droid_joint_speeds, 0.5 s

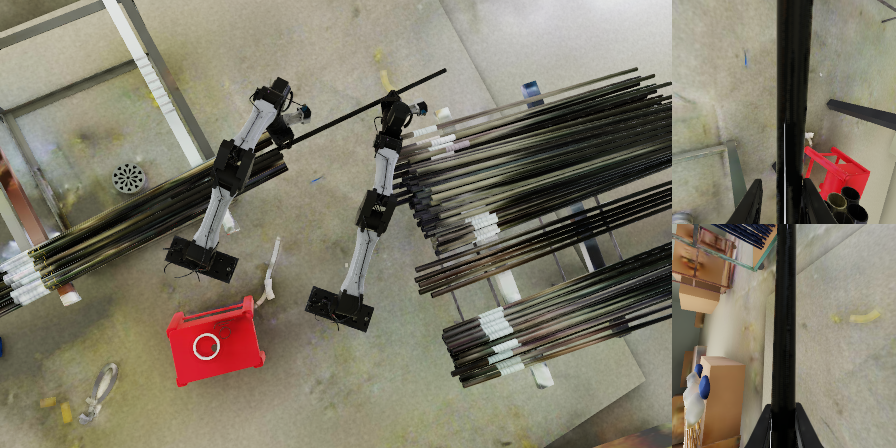R joints 4 170 144 -1 -4 65, 739 -160 -6, 88 14 -46, -36 -44 -82, 17. L joints -5 146 122 -75 26 37, 446 118 -1, -17 -43 -89, -60 -67 43, 30. Camera 5 24 1647, 15 -9 -98, 34 -93 14

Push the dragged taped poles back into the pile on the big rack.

[0.00, 0.01, 0.02, -0.01, 0.00, 0.00, 0.87, -0.01, -0.01, -0.04, 0.03, 0.00, -0.01, 0.67]
